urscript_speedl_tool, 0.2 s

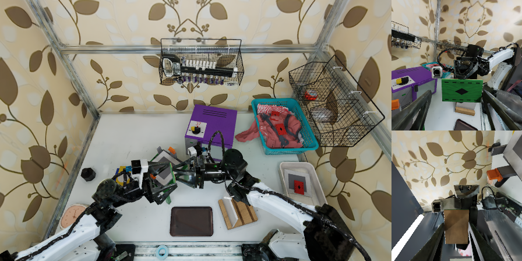R -71 602 313, -100 -5 -4, -4 98 -19, 39. L -92 611 310, 92 -16 35, 33 -18 -93, 87. Camera 907, -1 78 63, 100 1 0

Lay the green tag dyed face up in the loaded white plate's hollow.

speedl(in_tool([0.000, 0.000, 0.000, 0.00, 0.00, 0.00]), a=5) # right
rq_move(184) # right
speedl(in_tool([-0.001, -0.004, -0.001, 0.00, -0.01, 0.01]), a=5) # left
rq_move(16) # left
